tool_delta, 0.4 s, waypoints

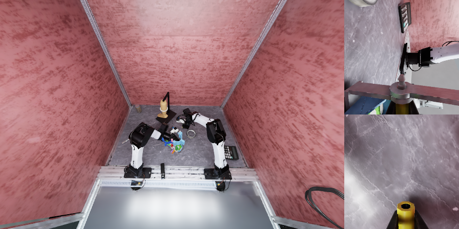R 134 846 543, -23 96 14, 42 -3 91, 17. L 70 803 362, 92 19 -35, 14 -98 -14, 14. Camera 873, 1 77 64, 100 -1 0

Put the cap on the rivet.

R528506456487528462483 L500500500500500500486
